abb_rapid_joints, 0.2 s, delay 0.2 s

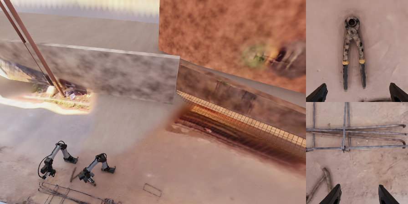R joints 0 75 74 -65 0 0, 299 -308 228, 40 0 -92, 1 -100 0, 55. L joints -40 82 55 -56 -1 -103, 199 147 96, 10 -7 -99, 89 -45 12, 92. Camera 646 1150 2292, -68 -16 -71, -22 98 0
T_ROB_R: MoveAbsJ [0.3,75.4,74.1,-64.8,-0.1,0.1], vmax, fine, tool0;
T_ROB_R: g_MoveTo 55.5;
T_ROB_L: MoveAbsJ [-40.1,81.8,54.8,-56.1,-1.0,-103.3], vmax, fine, tool0;
T_ROB_L: g_MoveTo 92.3;

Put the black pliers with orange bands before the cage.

T_ROB_R: g_MoveTo 55.4;
T_ROB_L: MoveAbsJ [-40.2,80.0,57.4,-60.6,-0.7,-103.4], vmax, fine, tool0;
T_ROB_L: g_MoveTo 93.0;
